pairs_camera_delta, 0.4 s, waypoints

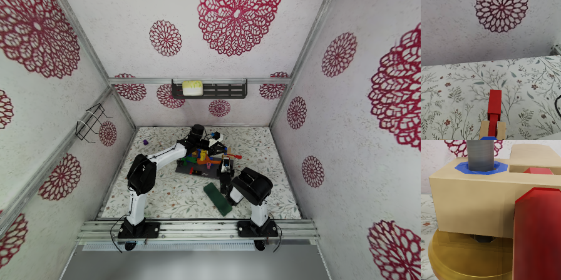R 90 134 894, 5 -72 69, 100 3 -5, 28. L 81 55 806, 96 24 11, -12 78 -61, 15. Camera 887, 0 -64 -77

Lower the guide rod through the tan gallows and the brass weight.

R: position x=+0 y=+0 z=+0 grip=-3 | L: position x=+0 y=+5 z=+8 rotation rx=-0.4 ry=-1.5 rz=+1.4 grip=-3
